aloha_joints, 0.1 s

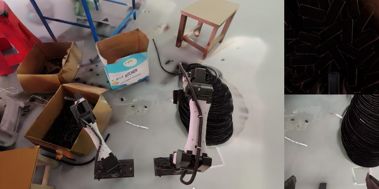R joints -14 77 98 -84 -5 -11, 274 -219 494, 47 -1 -88, -2 -100 0, 92. L joints 30 158 112 -32 1 1, 463 441 40, 20 11 -97, 49 -87 0, 30. Camera -149 1 1165, 56 -1 -83, -5 -100 -2
[0.526, 2.750, 1.962, -0.554, 0.013, 0.021, 0.32, -0.242, 1.342, 1.713, -1.467, -0.095, -0.188, 1.00]

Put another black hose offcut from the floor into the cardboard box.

[0.523, 2.715, 1.942, -0.564, 0.010, 0.018, 0.33, -0.242, 1.342, 1.713, -1.467, -0.095, -0.188, 1.00]
